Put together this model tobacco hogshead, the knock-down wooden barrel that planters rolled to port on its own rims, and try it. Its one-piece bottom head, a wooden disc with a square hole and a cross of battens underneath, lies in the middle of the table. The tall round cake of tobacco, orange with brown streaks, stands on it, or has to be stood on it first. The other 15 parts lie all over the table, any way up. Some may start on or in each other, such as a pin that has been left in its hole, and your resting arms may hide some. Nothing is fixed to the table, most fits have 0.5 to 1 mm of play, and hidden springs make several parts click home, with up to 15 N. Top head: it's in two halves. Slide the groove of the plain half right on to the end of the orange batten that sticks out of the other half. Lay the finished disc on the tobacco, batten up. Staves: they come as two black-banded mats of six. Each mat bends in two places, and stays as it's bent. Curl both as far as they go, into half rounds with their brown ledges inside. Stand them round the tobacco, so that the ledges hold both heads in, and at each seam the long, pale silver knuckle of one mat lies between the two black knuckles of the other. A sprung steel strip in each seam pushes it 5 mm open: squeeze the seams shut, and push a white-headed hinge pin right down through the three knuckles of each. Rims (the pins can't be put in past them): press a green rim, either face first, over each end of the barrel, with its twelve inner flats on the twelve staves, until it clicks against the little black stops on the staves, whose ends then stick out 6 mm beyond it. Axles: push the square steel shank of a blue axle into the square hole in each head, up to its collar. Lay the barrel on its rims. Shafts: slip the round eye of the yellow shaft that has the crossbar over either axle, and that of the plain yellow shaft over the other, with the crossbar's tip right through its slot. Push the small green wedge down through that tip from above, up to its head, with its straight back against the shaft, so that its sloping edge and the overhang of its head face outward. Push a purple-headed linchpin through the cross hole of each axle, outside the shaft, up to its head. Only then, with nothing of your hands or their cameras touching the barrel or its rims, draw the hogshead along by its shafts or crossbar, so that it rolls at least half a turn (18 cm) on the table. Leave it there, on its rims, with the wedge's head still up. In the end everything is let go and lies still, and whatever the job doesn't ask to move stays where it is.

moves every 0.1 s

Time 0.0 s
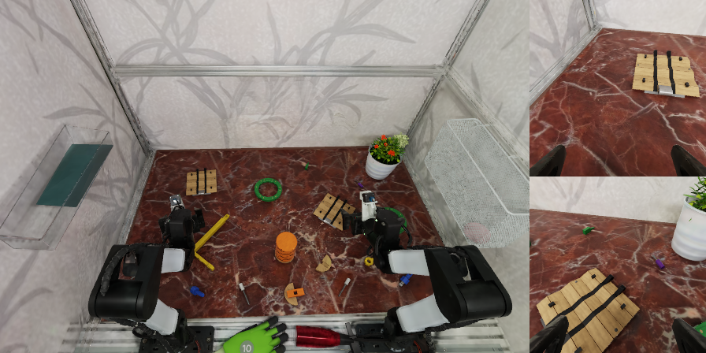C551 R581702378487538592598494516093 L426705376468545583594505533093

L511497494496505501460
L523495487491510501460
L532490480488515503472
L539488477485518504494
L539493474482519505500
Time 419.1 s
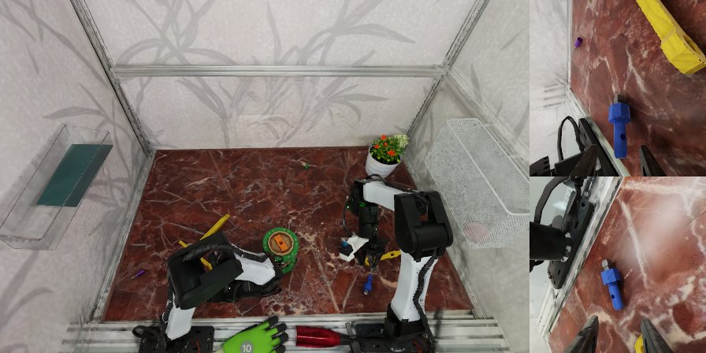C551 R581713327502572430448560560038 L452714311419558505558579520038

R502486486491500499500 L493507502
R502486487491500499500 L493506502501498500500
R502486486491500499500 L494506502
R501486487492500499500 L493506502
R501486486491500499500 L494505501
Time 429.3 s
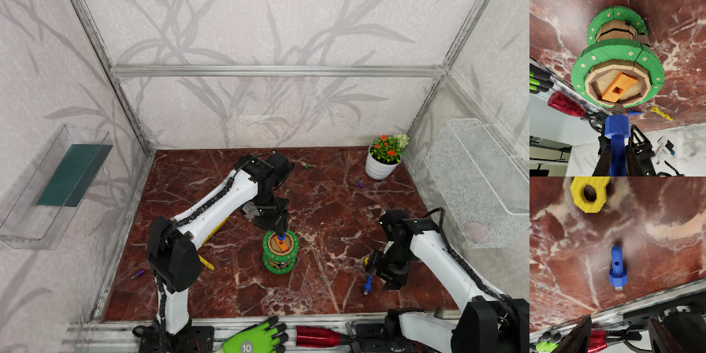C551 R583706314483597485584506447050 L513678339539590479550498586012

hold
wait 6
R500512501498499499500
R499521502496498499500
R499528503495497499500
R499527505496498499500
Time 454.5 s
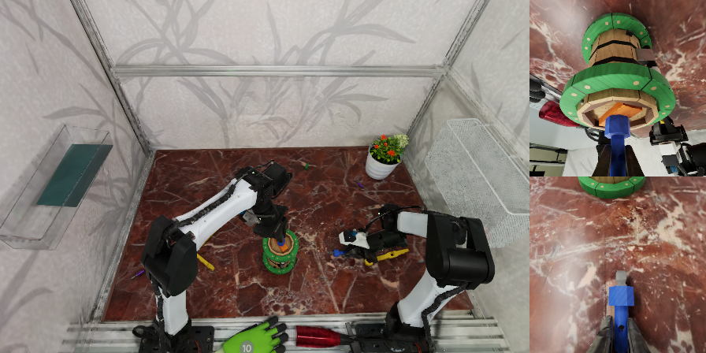C551 R567720343428569499499501600012 L513687338540590481548497588012

L492517499497499507490
L495512500498499505490
L498507501498499502490
L498508501498499503490
L498508501498499503490
L498508501499499503490
L497508502499499503490
L497508502499499503490
L497508502499499503490
L497508501499499503490
L498508501498499503490
R499488502 L495505500499507500490
R499475505 L493502500500514497490
R496468519 L491500499500519495490
R494465534 L490498499500521495490
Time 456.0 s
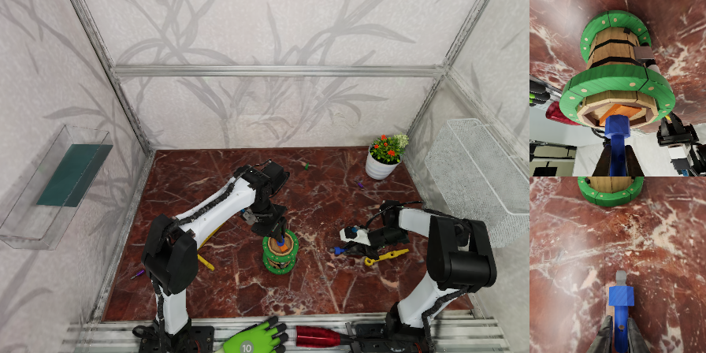C551 R567715346428570499499500600012 L512687338542588476556495583012

R492471536 L490497499501520495490
R490483536 L489496499502520495490
R489493536496500501490 L488495500504521494490
R488497538496500501490 L489495501504520494490
R488496542 L488495503505520494490
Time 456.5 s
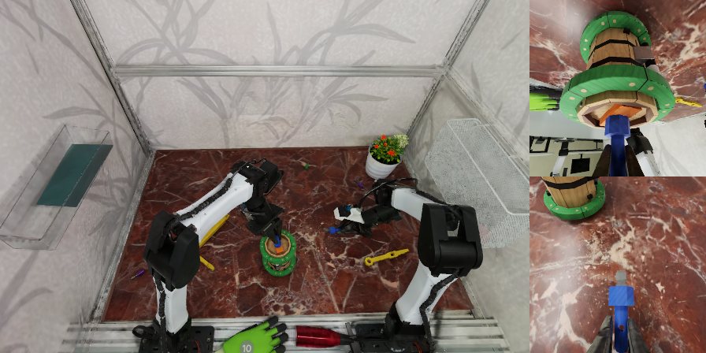C551 R563710361429570498497500600012 L509687337542584467572491569012

R488495544 L488494504505520493490
R489496543 L488494504505519493490
R485496542 L488494505506519492490
R481497540 L487494505507519491490
R479496537 L488494506508518491490
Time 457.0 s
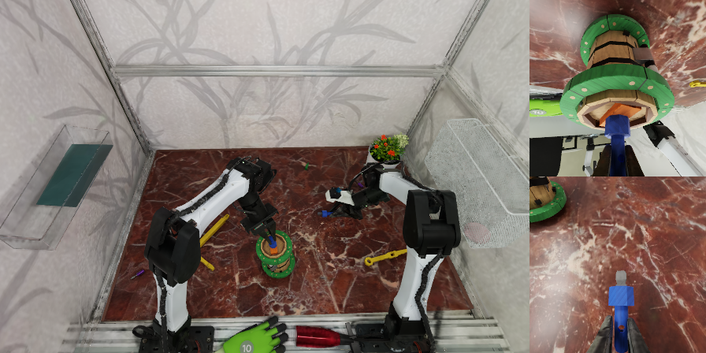C551 R559710377429570498497500600012 L505686337542581460583483553012

R474496529 L486493507509520490490
R470497521 L485493509510523488490
R477497513 L484492511511524486490
R485497512 L483491513513525485490
R494497512 L483491516515525484490
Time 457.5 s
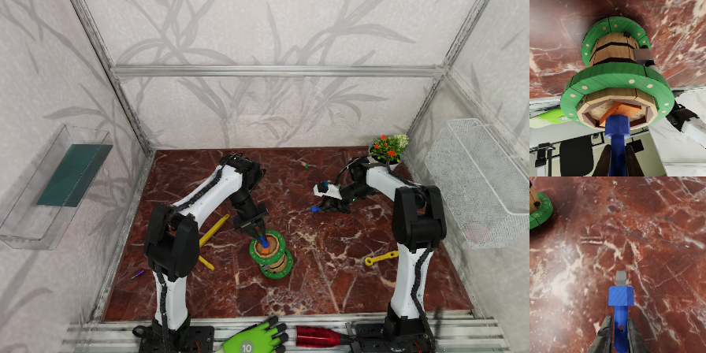C551 R551710381429570495496504600012 L499686337542578453590471532012

R497496512503501501490 L484490518517525483490
R498496512504501501490 L486491520519525482490
R498496512504501501490 L488491522521524481490
R499497510503501501490 L491491523522523481490
R499498507 L493490525522523480490
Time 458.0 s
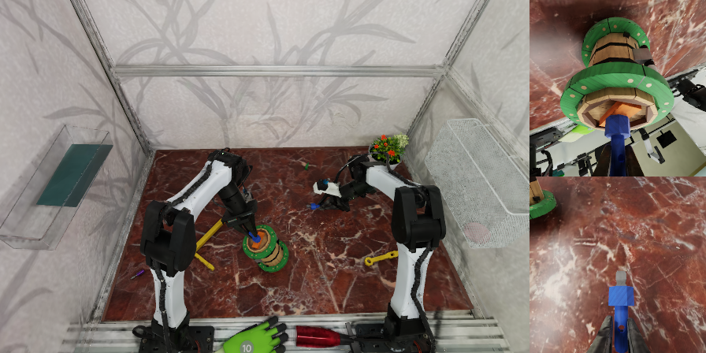C551 R550710383429570497498502600012 L492687342542578454589454504012

R499499503 L496491527523522480490
L498492529523522480490
L500493532524522479490
L502495536525522479490
L504496539526522478490
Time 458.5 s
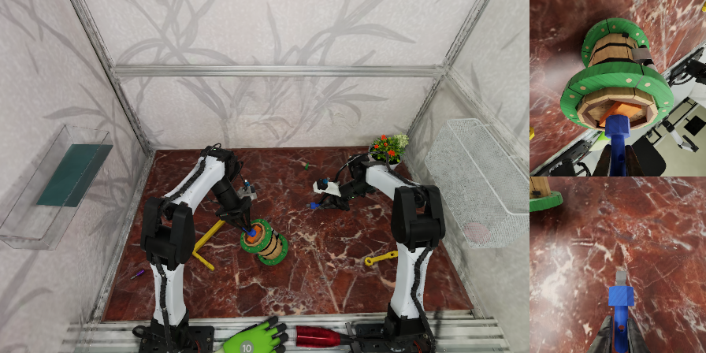C551 R550710384429570498498501600012 L488688347544577454579442478012

L506497541527522477490
L509499546528522476490
L511500548528521476490
L514502549528520475490
L515504549527520475490
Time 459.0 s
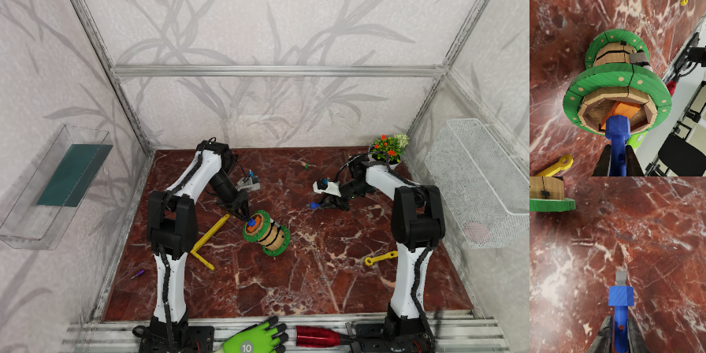C551 R550710384429570498498501600012 L488689358550576458559435452012

L516507549527520474490
L517510548527519475490
L515513543528517476490
L514516541529516478490
L515520542532515479490
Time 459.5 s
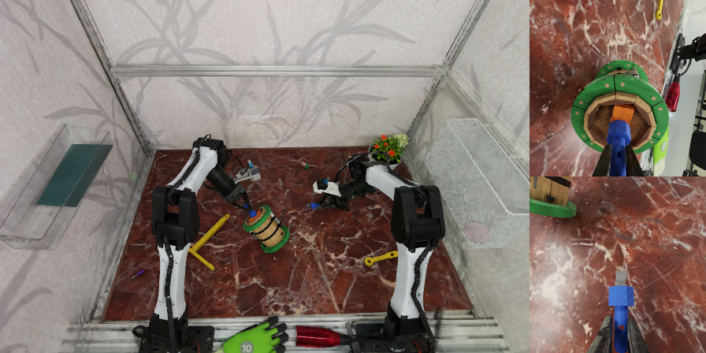C551 R550710384429570498498501600012 L490690368563568463535433435012

L518524545535515478490
L518529548538514478490
L517534549540513478490
L513540547542512480490
L511546546545512483490
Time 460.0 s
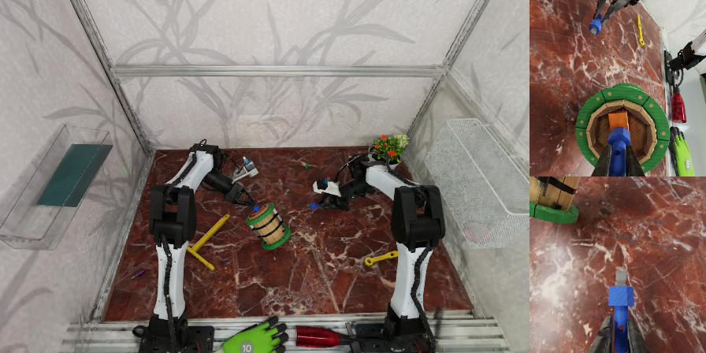C551 R550710384429570498498501600012 L494691374581552472514437424013

L508551543548511487490
L506555540550511492490
L504557537549511498490
L501560534547511504490
L499562531545510508490
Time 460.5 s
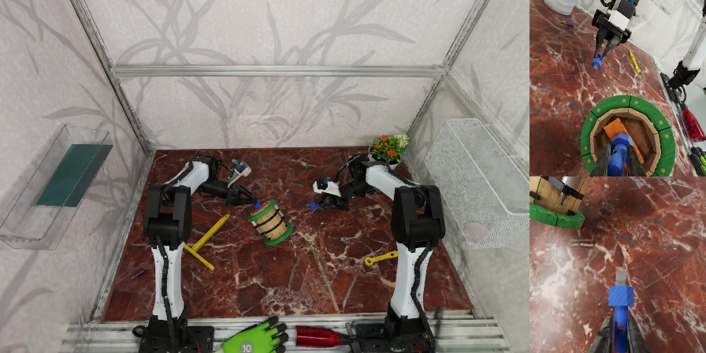C551 R550710384429570498498501600012 L496691379594531484503448415014

L497564528544509512490
L496565527543509515490
L496567525543508517490
L496569524543508519490
L496569523541508521490
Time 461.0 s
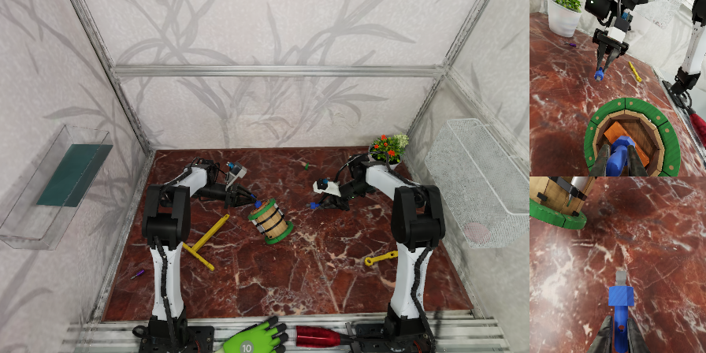C551 R550710384429570498498501600012 L495691380597521488499456410016

L496570522540507522490
L496569521539507524490
L496569521538507525490
L497569521537507526490
L497569521537507527490
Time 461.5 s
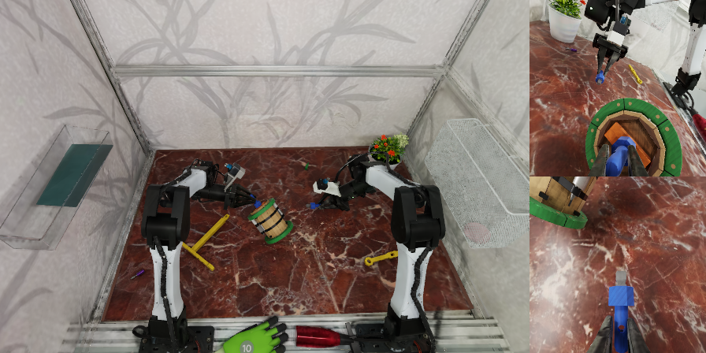C551 R550710384429570497498501600012 L495691380598518489498458409016

L497569521537507527490
L497568521536507527490
L497568521536507527490
L497568521536506527490
L499561517530507532490
L500553513523508536490
L500546510517508541490
L498539507511508544490
L492535504504506544490
